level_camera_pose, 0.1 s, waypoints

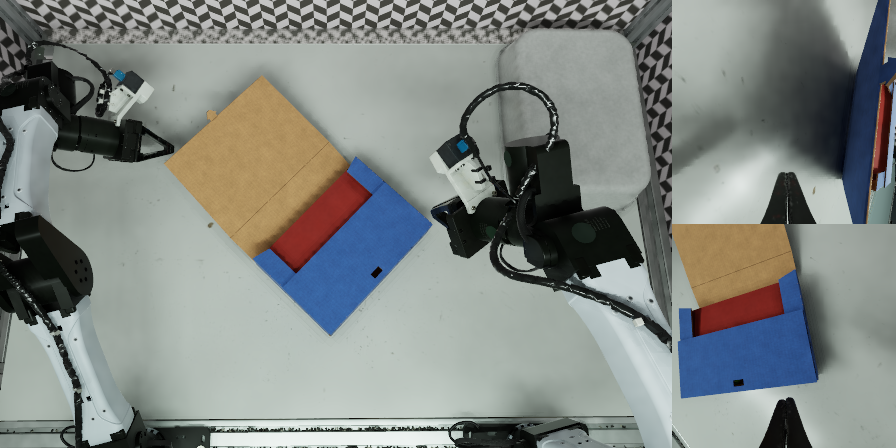R 154 679 190, -49 81 31, 78 25 58, 0. L -289 796 337, 76 65 9, 64 -70 -31, 0. Camera 851, 1 97 25, 100 -1 0
R538670297451581531578525558000 L428699334576565509564430469000

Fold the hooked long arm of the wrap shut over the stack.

R538670297451581532578525557000 L429699334576564508563429470000
